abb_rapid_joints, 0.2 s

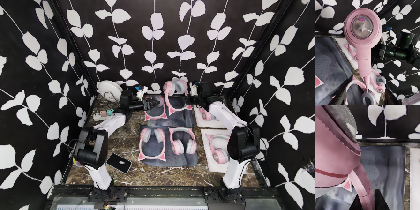R joints 15 110 93 -25 -8 13, 518 -148 209, 69 33 -65, 19 -94 -27, 14. L joints -13 102 70 17 54 -37, 432 60 260, 35 -92 -16, -55 -34 76, 58. Camera -109 58 897, 64 -1 -77, 0 -100 2
T_ROB_R: MoveAbsJ [14.9,109.6,93.3,-24.9,-8.4,13.1], vmax, fine, tool0;
T_ROB_R: g_MoveTo 14.2;
T_ROB_L: MoveAbsJ [-13.4,102.3,70.0,16.5,54.3,-37.4], vmax, fine, tool0;
T_ROB_L: g_MoveTo 58.3;

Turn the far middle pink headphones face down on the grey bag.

T_ROB_R: MoveAbsJ [14.9,109.7,93.7,-25.2,-8.1,13.3], vmax, fine, tool0;
T_ROB_R: g_MoveTo 0.0;
T_ROB_L: MoveAbsJ [-14.4,104.7,69.0,24.7,50.6,-43.2], vmax, fine, tool0;
T_ROB_L: g_MoveTo 59.7;
